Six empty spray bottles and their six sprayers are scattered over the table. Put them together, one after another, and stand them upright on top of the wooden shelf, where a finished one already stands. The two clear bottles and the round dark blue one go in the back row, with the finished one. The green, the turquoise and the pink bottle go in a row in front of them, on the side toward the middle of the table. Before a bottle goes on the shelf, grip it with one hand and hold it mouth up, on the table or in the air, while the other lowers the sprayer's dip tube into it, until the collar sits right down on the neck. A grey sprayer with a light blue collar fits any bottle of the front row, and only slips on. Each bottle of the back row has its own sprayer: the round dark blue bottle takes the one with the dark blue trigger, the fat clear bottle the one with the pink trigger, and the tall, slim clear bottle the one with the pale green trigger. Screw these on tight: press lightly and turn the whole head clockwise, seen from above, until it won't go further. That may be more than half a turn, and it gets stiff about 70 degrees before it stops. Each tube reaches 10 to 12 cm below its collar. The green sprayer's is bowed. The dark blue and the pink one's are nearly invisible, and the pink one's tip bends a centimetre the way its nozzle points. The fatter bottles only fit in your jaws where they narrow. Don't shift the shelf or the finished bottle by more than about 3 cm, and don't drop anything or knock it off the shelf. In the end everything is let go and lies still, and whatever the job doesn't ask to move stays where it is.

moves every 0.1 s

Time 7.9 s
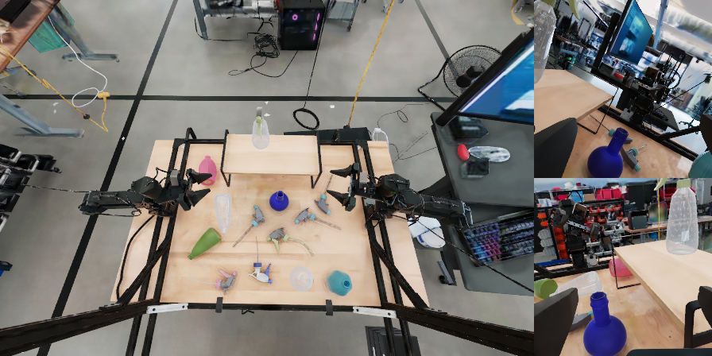C566 R553679324403504525525508597080 L447672319596485522512453412080

R496503495498498496468 L502499499503500504500
R492506491496495492468 L504498498507500508500
R482509479492491482480 L510496495515502516500
R474515471488488473500 L514496492521504523500
R466517460484487466500 L517498487528509528500
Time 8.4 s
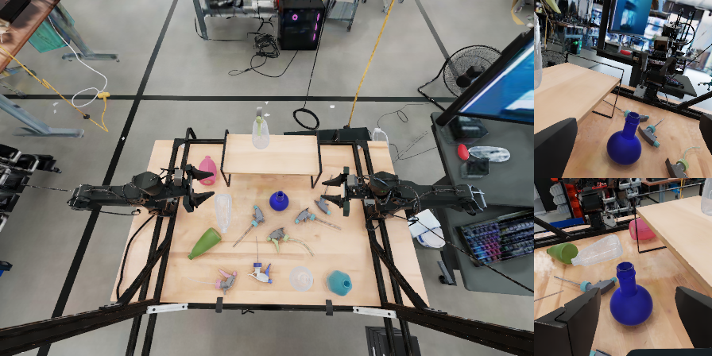C566 R545684315407534510515514598049 L451671317598505517518479404080

R463519457482489461500 L518502483532512530500
R461522453483495458500 L516508479532517529500
R462524455484500457500 L513512476531521528500
R466528458487507457500 L509519475530523527500
R468532461490512456500 L506522473529526527500
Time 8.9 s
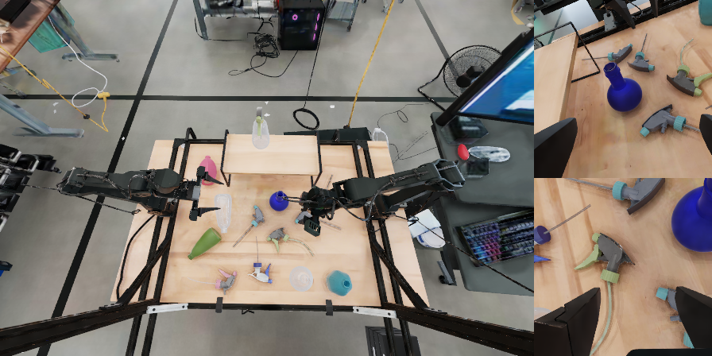C566 R527697293456589491530524592049 L457678306587550500481533408080

R473537465496515459500 L503527474527528527500
R476538469499517462500 L500529475525529527500
R484534478502514471500 L496534477523531527500
R490526484502511479500 L493535479521531528500
R495514492501505490500 L490538486518531530500
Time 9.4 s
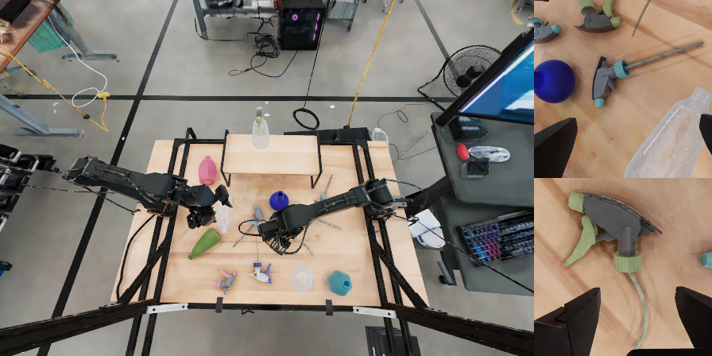C566 R518714281505600497558499582049 L455695295547588492422537450080

R499506497501502496500 L487540492516530532500
L485537502512526531500
L484533508508522530500
L488523510504514522500
L492515508502508515500
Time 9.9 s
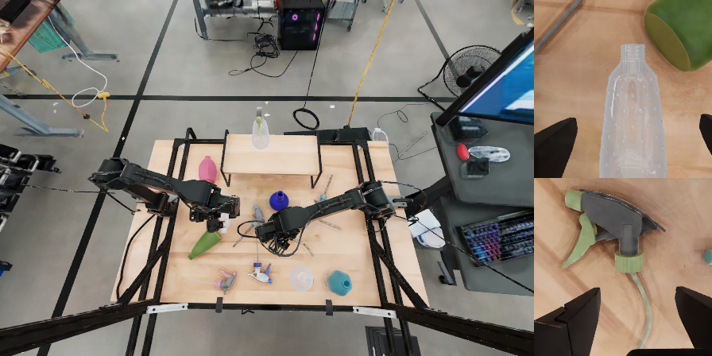C566 R518715280507600498558498581049 L448710297499600496401498488080

L496506504500503507500
L498502501
hold
hold
hold
R499503500 L501504500
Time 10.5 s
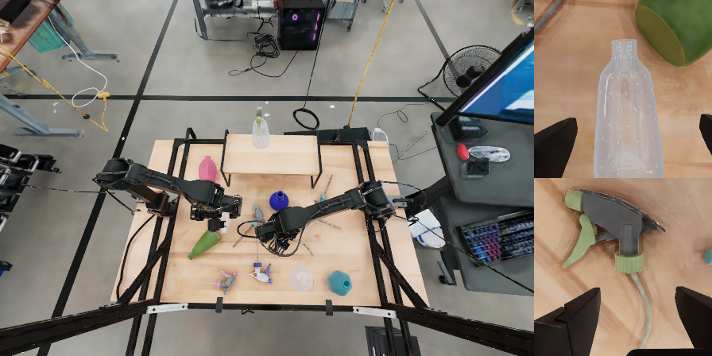C566 R518715280507600498558498581049 L448711298495600496401494490080

R498507500 L502507499
R497516500499500501500 L503515499499499499500
R496522501499499502500 L503523499
R498528500 L502529499
R499530500 L501531499
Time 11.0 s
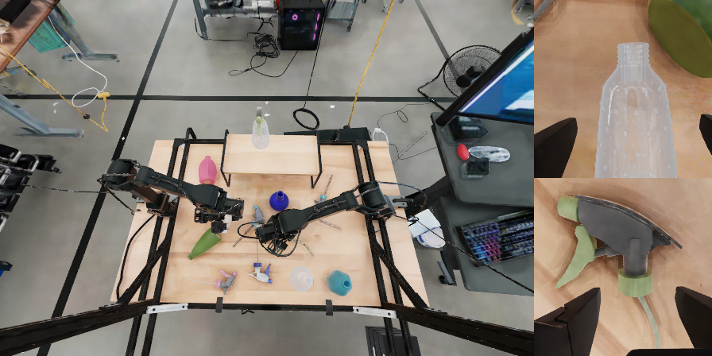C566 R516724280505600497558500581049 L449721297496600495401495489080

R500525500 L500527500
R500520500 L500522500
R500512500 L499513500
R501508500 L499508500
R501503500500500500460 L500504500500499499460
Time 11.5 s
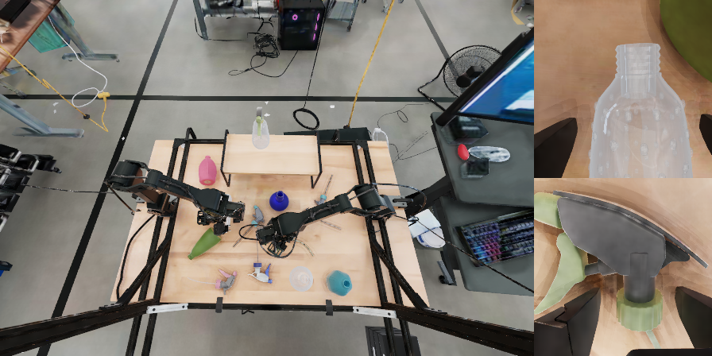C566 R517732280505600497558500581043 L449729297496600495401495489074

R501501500500500500460 L500502500500499500460
R500500501500500500464 L499500500500500500460
R500500501500500500473 L500500500500500500460
R500500500500500500473 L500500500500500500460
R500500500500500500473 L500500500500500500460
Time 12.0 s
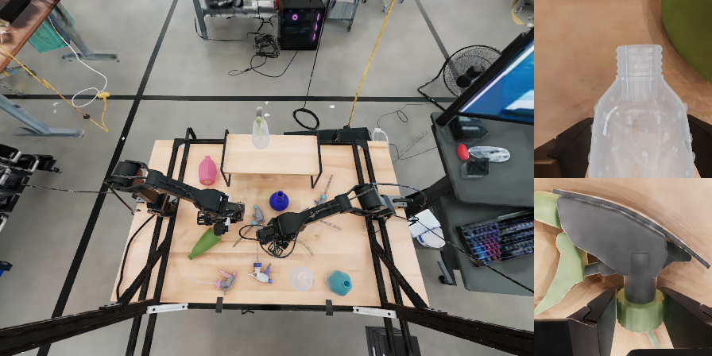C566 R517732280505600497558500581027 L449729297496600495401496488055

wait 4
R500498500
R500497500
R500488500 L500494500
R500480500 L501488500
R499472500 L501477499
R499469500 L500470500
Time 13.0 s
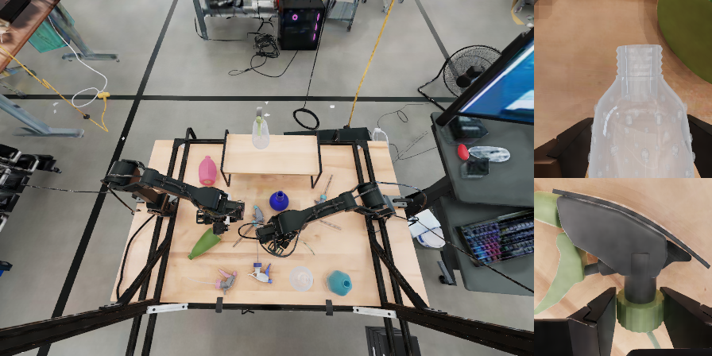C566 R517724280505600497558500581027 L449723297497600494401496488055

R499474500 L500471500
R500481501 L499475500
R500491500 L500484500
R500496500 L500492500
hold
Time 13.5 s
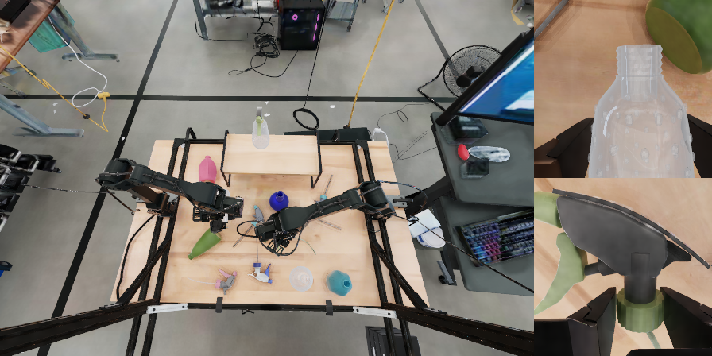C566 R516717280505600497558500581027 L449714297496600495401496488055

hold
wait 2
R498493500498499503490 L503498497498498496490
R496486501496498507490 L507496494496496491490
R492469502492494515490 L515491487490490482490
R489456503489492521490 L522487482485486475490
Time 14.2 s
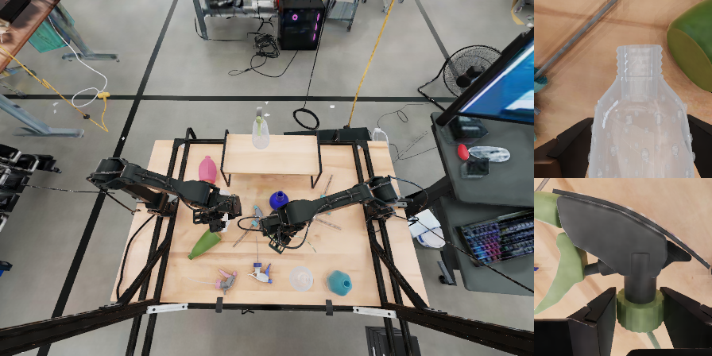C566 R514708281491599489553514584027 L453712294515598487403512479055

R487442504488489528490 L529480480478483471490
R487436504488487531490 L533475481474481469490
R487433505491485534490 L536471486469480471490
R487433505493485535490 L538469489467481473490
R488433506497486535490 L539467496465484477490
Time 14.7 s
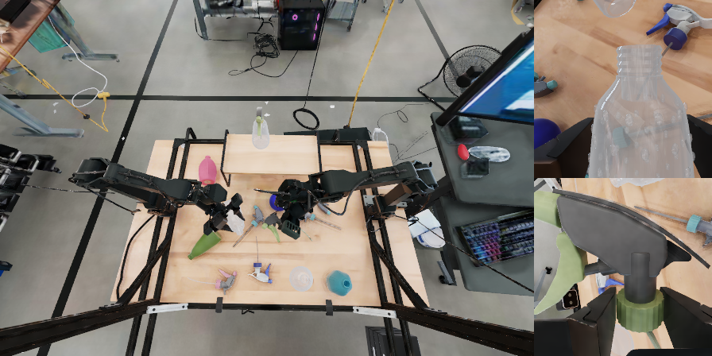C566 R507676283447577464514550586027 L472699286567563462431534436055

R488432505500486535490 L540465500464487479490
R489431505503486535490 L540465505464492482490
R489432506505486535490 L539466506465495483490
R489432506507487536490 L538466507468500483490
R489431506509488536490 L538466505470505483490
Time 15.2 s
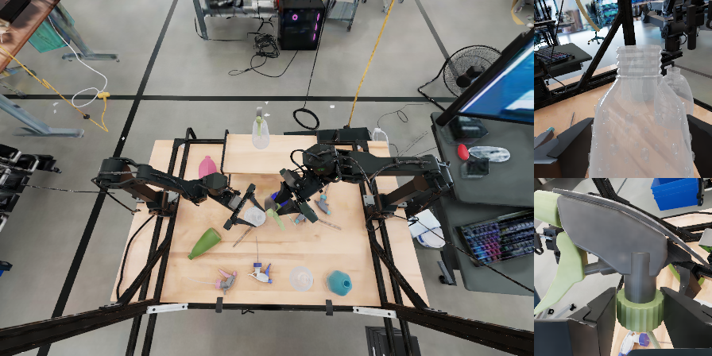C566 R500642286421537451464538585027 L493682289585510448447508415055

R491436506511490535490 L531472504477508485490
R492440506512491533490 L524480502483509487490
R494463504511494525490 L514489500490506492490
R496481503508496519490 L507495499495504496490
R497504502504498510490 L502498500
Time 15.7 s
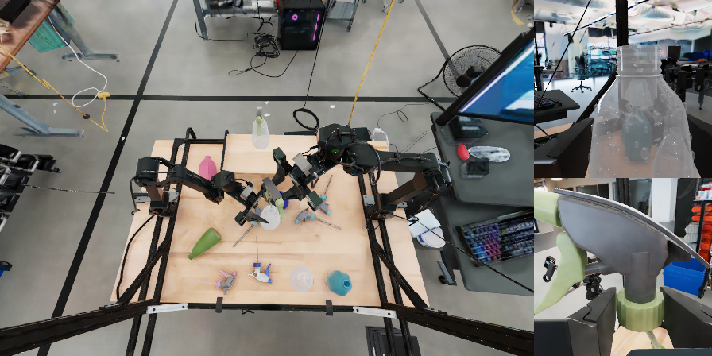C566 R497623288418508444444503583027 L502675290579484441440499420055

R499515501502499504490
R500515500
R500508500
R500502501
hold
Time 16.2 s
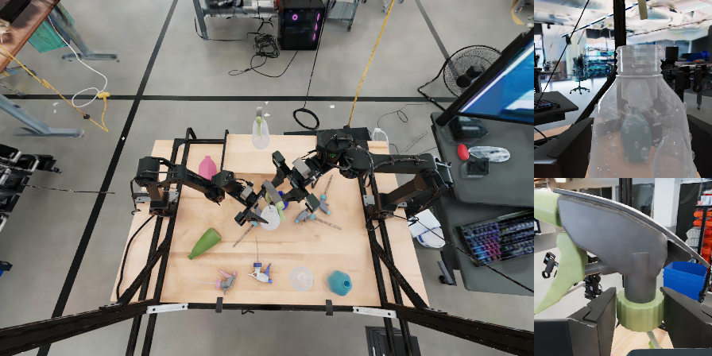C566 R497627289418507443443501582027 L502675290578484440439499421055

hold
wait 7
R500502500
R500504500
R501507500 L500499500
R501510499 L500499499499500499490
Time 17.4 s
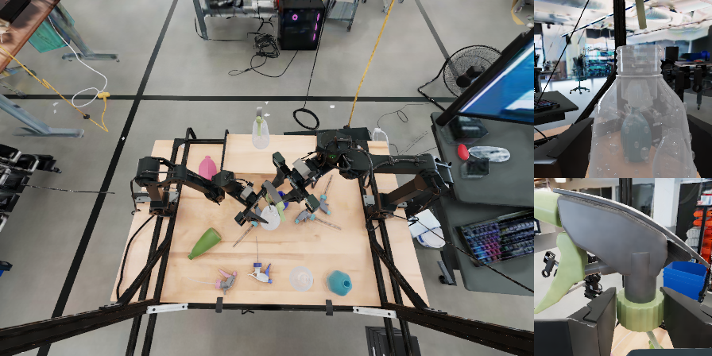C566 R497629289418507443443501582027 L502675290578484440439499421055

R502513498
R502514496 L500498500
R503516495 L500497500
R503518494 L500495500
R503520495 L500493500
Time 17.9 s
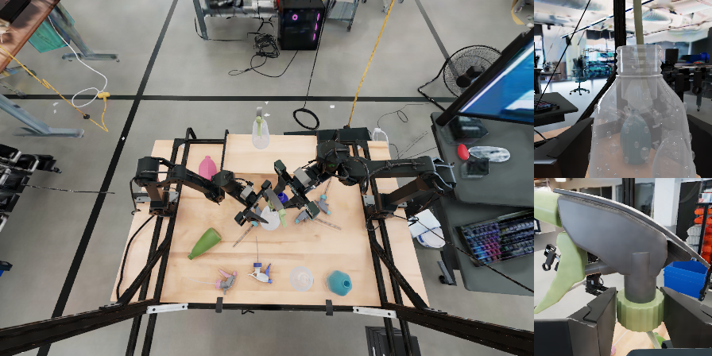C566 R498637286418507443443501582027 L502673290578483440439499421055

R503521495 L500493499
R502520498 L500493499
R500520501 L500492500
R497521505 L500492500
R496522508 L500493500
